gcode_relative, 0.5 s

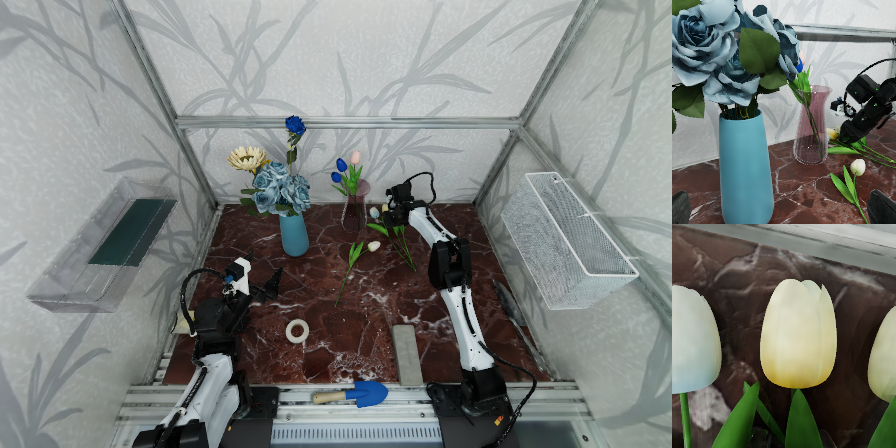R 636 -182 15, 52 9 -85, 22 -98 3, 21. L 290 243 240, 88 -46 10, -46 -89 0, 95. Camera -104 56 882, 64 -1 -77, -1 -100 0

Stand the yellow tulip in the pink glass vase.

T1 G91 G1 X-0.2 Y-0.2 Z0.0 A-0.2 B0.0 C0.2 S10.7
